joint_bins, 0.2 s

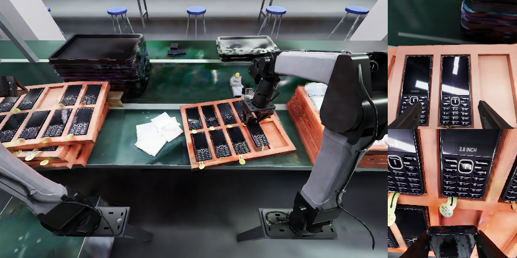R joints 11 114 90 -69 -2 -4, 353 -233 67, -7 4 -100, 24 -97 -6, 56. L joints 49 115 107 -46 24 33, 384 663 189, 64 15 -75, 17 -98 -5, 73. Camera -70 -4 557, 61 1 -79, 1 -100 -1

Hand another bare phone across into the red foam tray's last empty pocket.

127 128 128 128 127 128 135 128 128 129 128 127 129 201
